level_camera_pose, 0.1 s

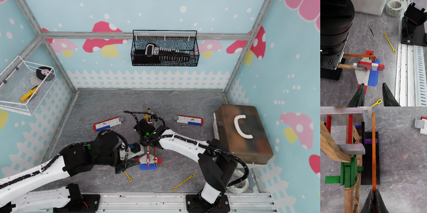R -25 773 416, -2 83 55, 100 -1 5, 5. L -92 678 250, 74 65 17, 22 0 -97, 27. Camera 883, 1 78 63, 100 -1 0
R494693354498583555600499505005 L477670313574565517522500403027

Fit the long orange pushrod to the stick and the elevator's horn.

R494693353496584555600500506000 L477670313574565517522500402028
